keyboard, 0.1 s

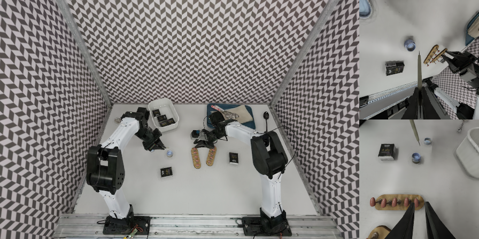R 87 824 482, -70 71 -6, -13 -4 99, 22. L -88 747 424, 60 79 -8, 70 -48 52, 8. Camera 884, -1 78 63, 100 1 0

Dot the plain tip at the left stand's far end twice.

R> f1 L> x8
